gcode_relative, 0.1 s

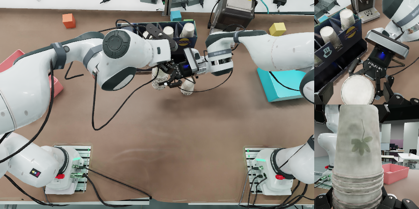R 374 64 240, -29 96 0, 96 29 -1, 74. L 381 46 360, 39 -36 -85, -68 -73 0, 88. Camera -34 79 1033, 32 -2 -95, 0 -100 2

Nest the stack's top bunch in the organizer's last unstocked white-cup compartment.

T1 G91 G1 X0.0 Y0.0 Z0.0 A0.0 B0.0 C0.0 S34.1
T2 G91 G1 X0.0 Y0.0 Z0.0 A0.0 B0.0 C0.0 S47.3
